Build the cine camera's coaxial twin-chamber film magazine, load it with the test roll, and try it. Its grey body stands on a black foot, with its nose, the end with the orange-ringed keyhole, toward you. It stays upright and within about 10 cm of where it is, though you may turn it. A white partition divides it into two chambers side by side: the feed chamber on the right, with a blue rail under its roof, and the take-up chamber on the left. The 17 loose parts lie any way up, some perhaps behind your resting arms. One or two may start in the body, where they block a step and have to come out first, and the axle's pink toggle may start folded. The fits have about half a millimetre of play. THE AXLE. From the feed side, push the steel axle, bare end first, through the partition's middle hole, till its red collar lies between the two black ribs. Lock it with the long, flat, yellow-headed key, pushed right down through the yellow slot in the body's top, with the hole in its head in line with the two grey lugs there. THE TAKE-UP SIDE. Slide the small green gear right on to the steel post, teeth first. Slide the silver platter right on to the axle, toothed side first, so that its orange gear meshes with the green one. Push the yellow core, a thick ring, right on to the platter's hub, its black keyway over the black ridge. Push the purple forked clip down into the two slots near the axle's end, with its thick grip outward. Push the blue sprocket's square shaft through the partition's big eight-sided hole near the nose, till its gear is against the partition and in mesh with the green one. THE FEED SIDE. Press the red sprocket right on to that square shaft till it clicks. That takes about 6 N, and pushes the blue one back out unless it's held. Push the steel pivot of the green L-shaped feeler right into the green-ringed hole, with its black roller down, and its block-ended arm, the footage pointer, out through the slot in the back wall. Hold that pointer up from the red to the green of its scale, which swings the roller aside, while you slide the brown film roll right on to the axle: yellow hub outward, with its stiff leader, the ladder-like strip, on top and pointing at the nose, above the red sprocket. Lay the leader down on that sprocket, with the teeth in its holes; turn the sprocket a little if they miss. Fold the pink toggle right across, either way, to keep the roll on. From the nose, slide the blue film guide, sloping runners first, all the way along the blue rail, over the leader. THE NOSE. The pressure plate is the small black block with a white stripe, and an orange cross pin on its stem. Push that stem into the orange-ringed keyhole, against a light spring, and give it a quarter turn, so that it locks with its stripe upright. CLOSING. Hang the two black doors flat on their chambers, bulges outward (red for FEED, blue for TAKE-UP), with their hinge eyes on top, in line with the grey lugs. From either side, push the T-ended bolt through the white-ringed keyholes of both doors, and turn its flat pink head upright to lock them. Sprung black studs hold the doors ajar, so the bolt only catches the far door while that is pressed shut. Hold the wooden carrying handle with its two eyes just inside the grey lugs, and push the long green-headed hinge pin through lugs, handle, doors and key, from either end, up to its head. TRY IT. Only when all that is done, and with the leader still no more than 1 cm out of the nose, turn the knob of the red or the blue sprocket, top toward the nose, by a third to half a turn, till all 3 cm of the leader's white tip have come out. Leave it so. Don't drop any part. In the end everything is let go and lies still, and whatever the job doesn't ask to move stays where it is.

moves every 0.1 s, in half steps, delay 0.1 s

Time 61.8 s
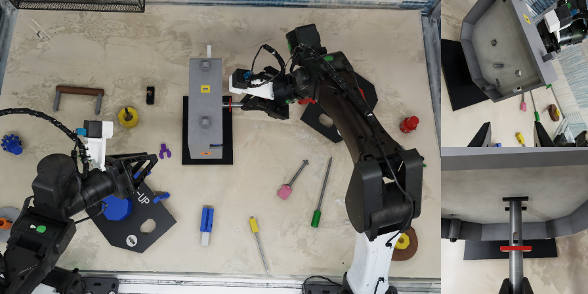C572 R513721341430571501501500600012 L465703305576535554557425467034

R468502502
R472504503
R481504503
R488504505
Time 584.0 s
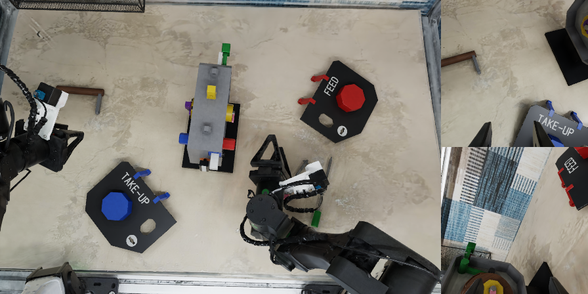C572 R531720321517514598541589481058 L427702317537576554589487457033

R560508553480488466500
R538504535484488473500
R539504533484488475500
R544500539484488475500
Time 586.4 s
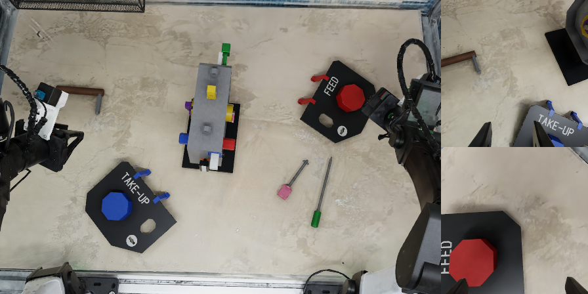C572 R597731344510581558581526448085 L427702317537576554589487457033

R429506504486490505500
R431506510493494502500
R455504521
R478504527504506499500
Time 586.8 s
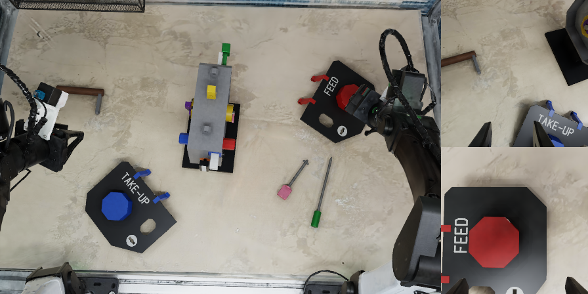C572 R584734344503585552585525453085 L427702317537576554589487457033

R488504530507508498500
R492500531507506498500
R495494534511506497500
R497488534511506497500
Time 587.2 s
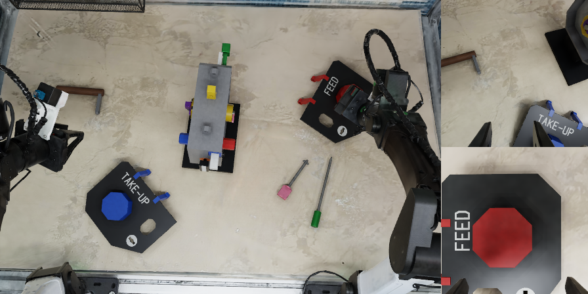C572 R580737345503587549584524451085 L427702317537576554589487457033

R497488534513506497500
R497488534513504497500
R497490534513504497500
R500488531511504497500
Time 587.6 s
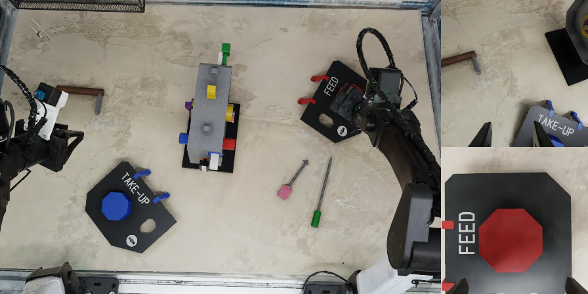C572 R578739346504587550584524451085 L427702317537576554589487457033

R503484528511504497500
R507480527511504497500
R508480525511504497500
R508480523511504497500
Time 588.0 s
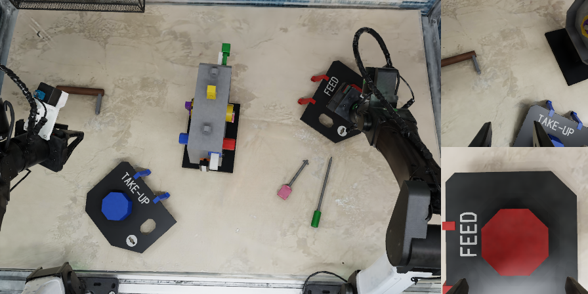C572 R578739347504587550584524451085 L427702317537576554589487457033

R509482521511504497500
R507484519509502496500
R505488514507502498500
R504492509
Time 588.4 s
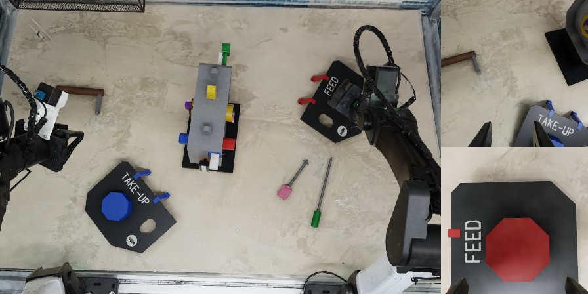C572 R578737349506585553583525451085 L427702317537576554589487457033

R501498504
hold
hold
hold
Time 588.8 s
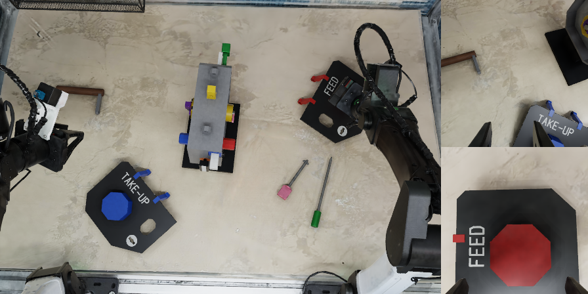C572 R579737350506584554583525451085 L427702317537576554589487457033

R506516508
R510528515
R512528518
R512526518
R510518517501500498500
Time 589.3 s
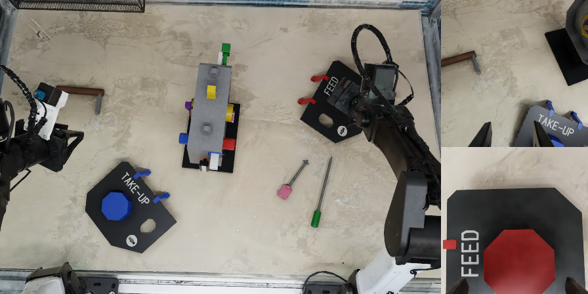C572 R579742352506585552583525450085 L427702317537576554589487457033

R511514520
R512514516
R511512511
R512512509
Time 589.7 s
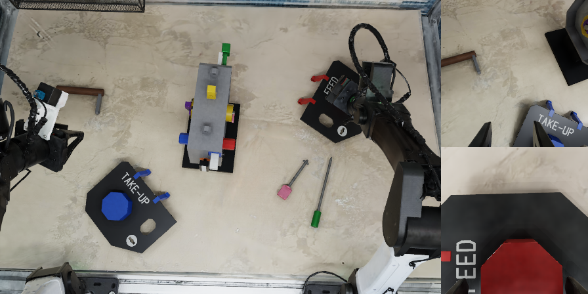C572 R579744355506585553583525450085 L427702317537576554589487457033

R512512509
R511514511
R511510507
R512506503
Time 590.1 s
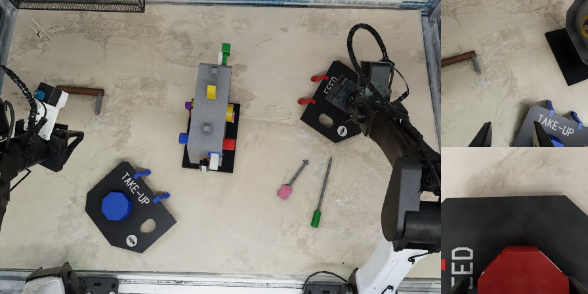C572 R579746356506585553583525450085 L427702317537576554589487457033

R510502501
R510500501
R511500499
R511502499
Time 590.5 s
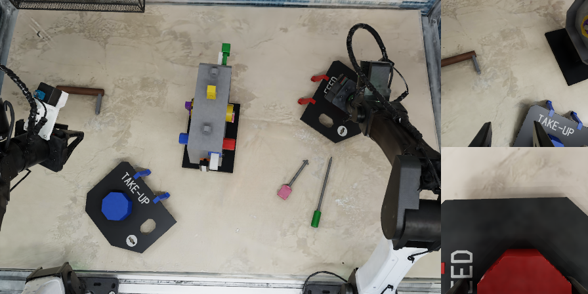C572 R579746356506584553583525450085 L427702317537576554589487457033

R511502499
R506502500
hold
hold
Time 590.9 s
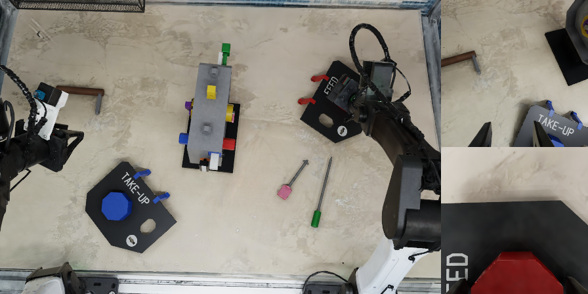C572 R581746356507584553583525450085 L427702317537576554589487457033

R500502500500500500460
R500500500500500500460
R500500500500500500460
R500500500500500500460
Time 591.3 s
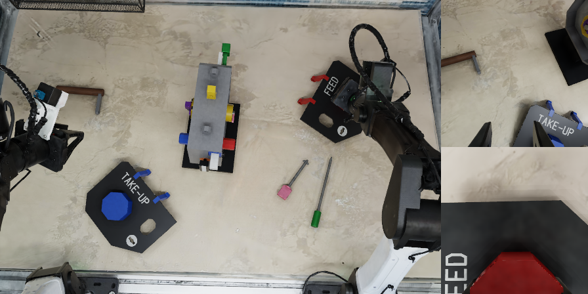C572 R581746356507584553583524450062 L427702317537576554589487457033

R500500500500500500460
R500500500500500500460
R500476500
R500454500
R500434500
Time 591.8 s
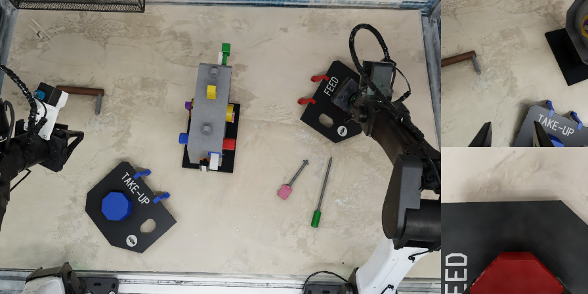C572 R581746356507585552583524450062 L427702317537576554589487457033

R500414500
R500422500
R499434498506500500490
R501448498506500500490
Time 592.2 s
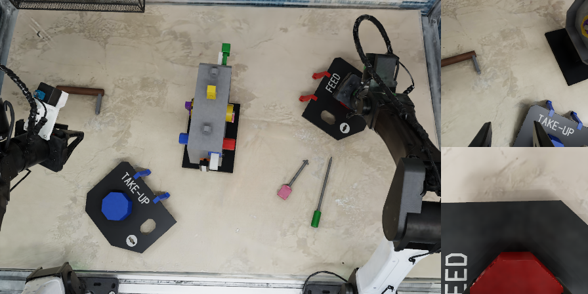C572 R581740356507586551583523450062 L427702317537576554589487457033

R501458498506500500490
R499458502508500500490
R499456504508500500490
R500458506508500500490
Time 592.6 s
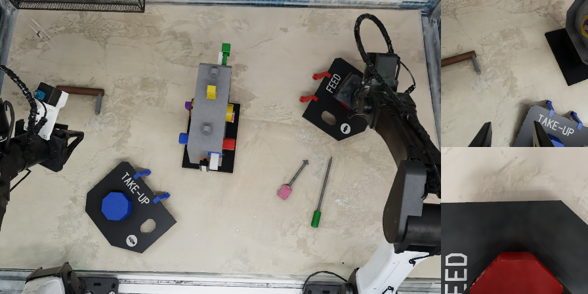C572 R581740356507586550583522450062 L427702317537576554589487457033

R500468506508500500490
R501484504
hold
R500508500
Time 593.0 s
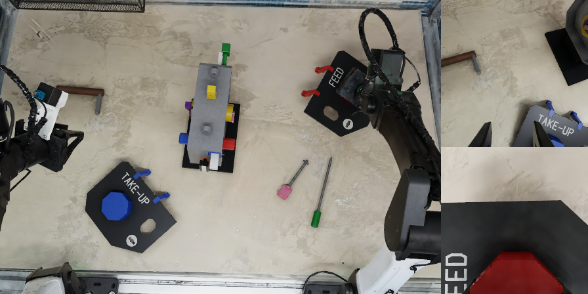C572 R581734356507584553583524450062 L427702317537576554589487457033

R498508499
R498508499
R498508499
R498506499
R499508498
R499508498
R499508498
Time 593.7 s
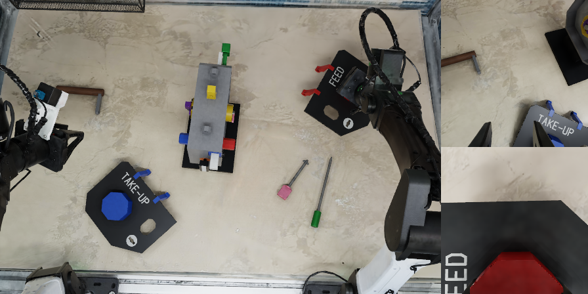C572 R581734357507584554583525451062 L427702317537576554589487457033

R499508498
R499506498
R499506498
R499506498
R499504498
R498504499
hold
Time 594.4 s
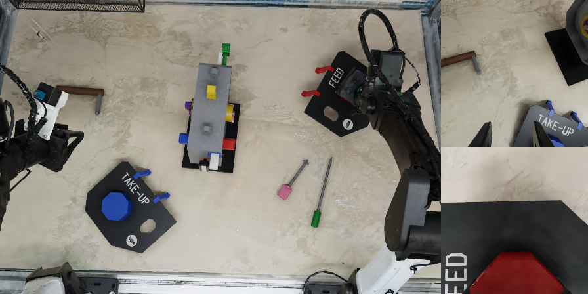C572 R581735356507584553583524450062 L427702317537576554589487457033

hold
R474490497509500513490
R449478497520502526490
R434472499527502538490
R426452513538502545490
R419440530543502547490
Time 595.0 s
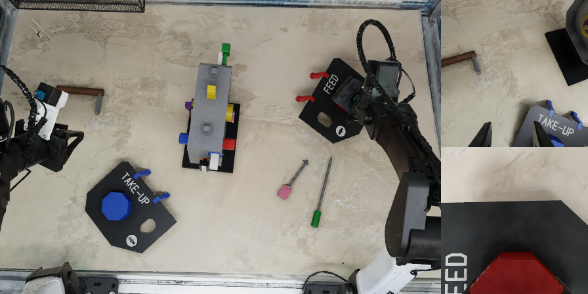C572 R575738353498582557578537450062 L427702317537576554589487457033

R418442536545500549490
R415446531542498551490
R416444527542496553490
R414438520541492555490
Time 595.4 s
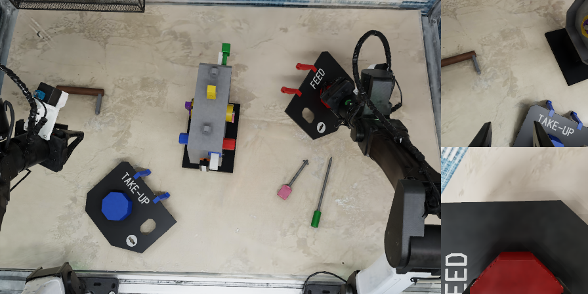C572 R565737355481570569567560456062 L427702317537576554589487457033

R414428518543490555490
R413420510541486555490
R412416503541484555490
R411412491539480556490
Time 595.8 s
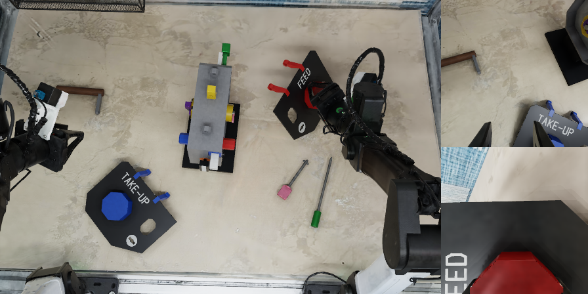C572 R554735354464555575550579466062 L427702317537576554589487457033

R413410483537476555490
R415410471535472555490
R415410463534470552490
R416416451532466552490
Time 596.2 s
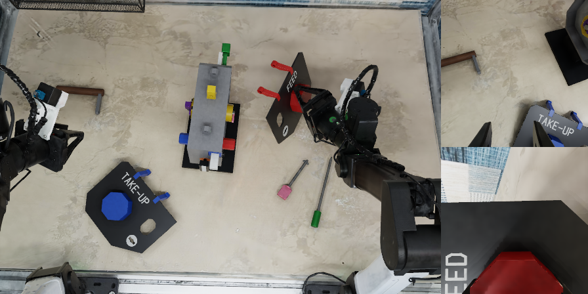C572 R543730349446536576531593479062 L427702317537576554589487457033

R419420441530462550490
R423436438526458548490
R429454440522458543490
R446468454516466531490
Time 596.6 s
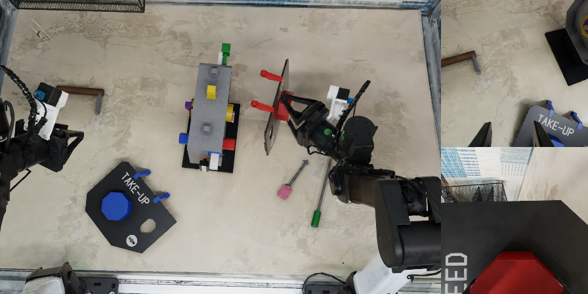C572 R533724340428514568511599491062 L427702317537576554589487457033

R447470467515474521490
R449468482515482514490
R447476488511486511490
R463486492508492508490
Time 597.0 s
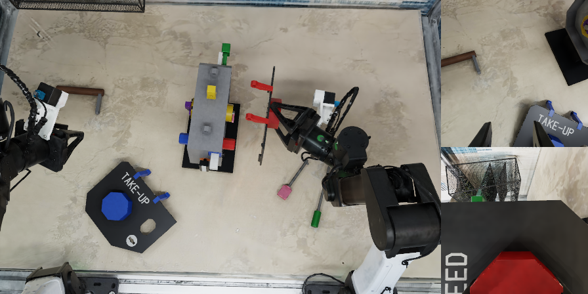C572 R526722336421506560503600495062 L427702317537576554589487457033

R471490499507494506490
R477488502507498504490
R476490504507498504490
R474490503507498504490
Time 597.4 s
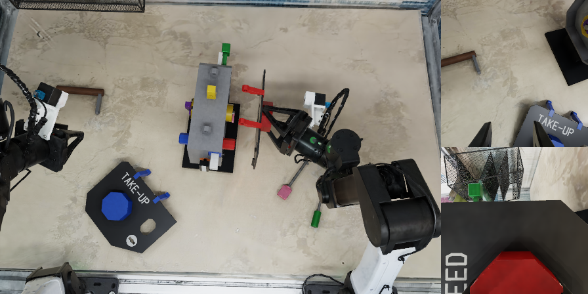C572 R522722334418504558502600495062 L427702317537576554589487457033

R476492506507498504490
R477490508507498504490
R481488509507500504490
R487486511507502504490
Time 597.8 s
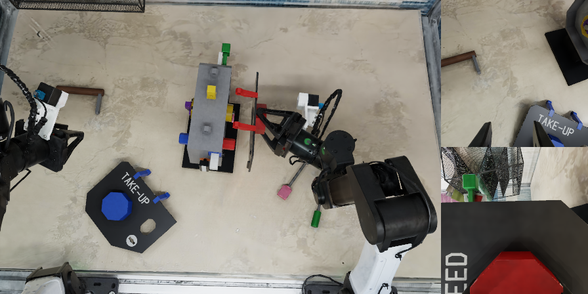C572 R519723334417504556501600496062 L427702317537576554589487457033

R491488510507502504490
R493488511505502503490
R493490511505502503490
R493488511506502502490
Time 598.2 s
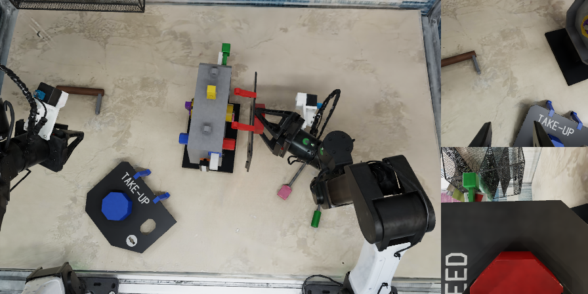C572 R519722334417503556500600496062 L427702317537576554589487457033

R495490509506502502490
R497494505
hold
hold
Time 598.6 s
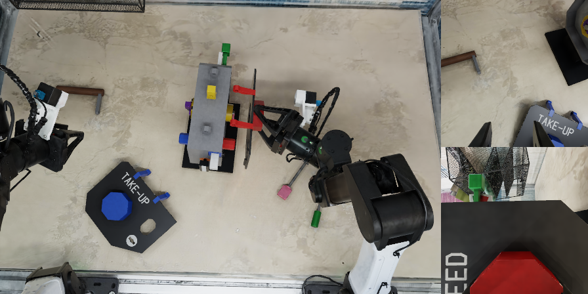C572 R518721335418501557500600498062 L427702317537576554589487457033

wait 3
R494500500
R487498501
R485498500
R485500500
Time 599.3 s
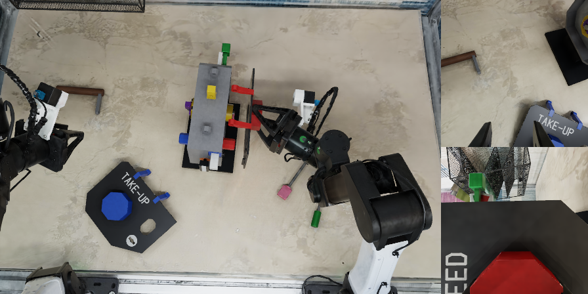C572 R516720335417500556500600499062 L427702317537576554589487457033

R487500501
R487500503
R491502502
R497504503
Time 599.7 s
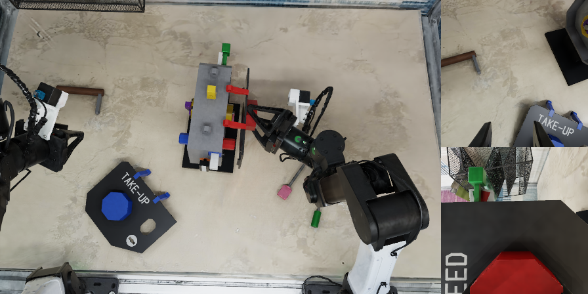C572 R514720335417499556499600500062 L427702317537576554589487457033

R501506502
R501506502
R501506502
R502506501
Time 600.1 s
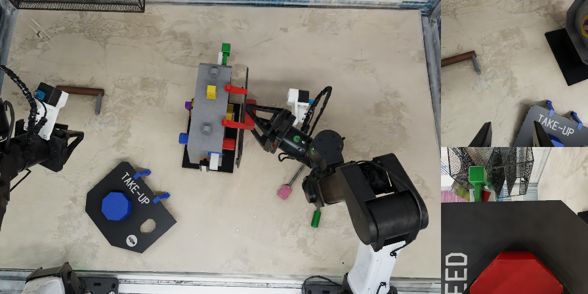C572 R514720335418499557499600500062 L427702317537576554589487457033

R502504501
hold
hold
hold
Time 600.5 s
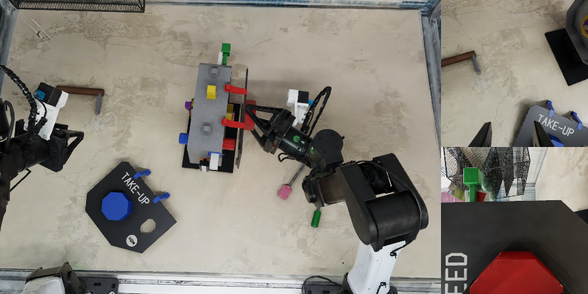C572 R514721335418501557500600498062 L427702317537576554589487457033

R502496501
R502494501
R502494501
R506492502506500500490
R510492503506500500490
R508492502506500500490
R504492501506500500490
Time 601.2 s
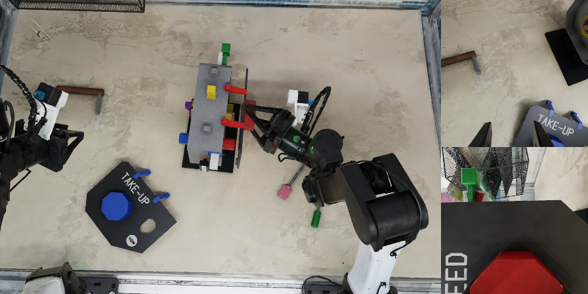C572 R514721335418501557500600497062 L427702317537576554589487457033

R502492501506500500490
R502492501506500500490
R502492499506500500490
R502492499506500500490
R502492499
